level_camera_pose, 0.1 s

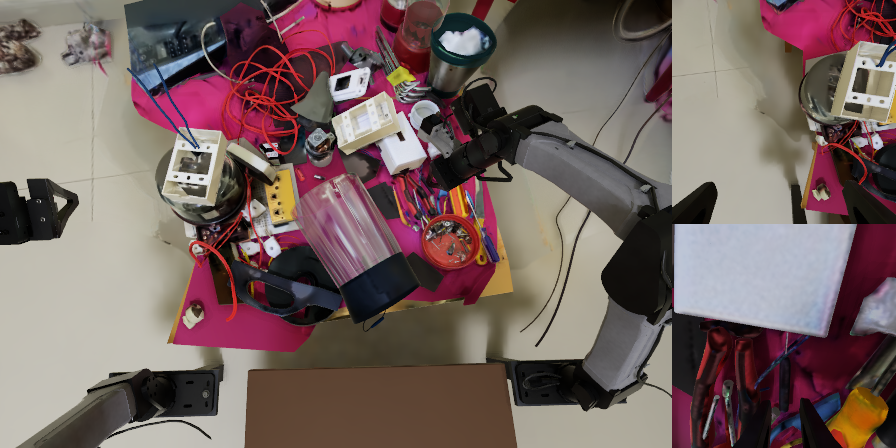R 222 692 310, -28 96 8, 82 19 54, 22. L -384 416 153, -4 87 50, 100 2 5, 92. Camera 730, 1 96 29, 100 -1 0
R556673328472596508582519554022 L404604288496587550600502505092

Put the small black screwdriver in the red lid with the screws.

R555677328472595509582519554024
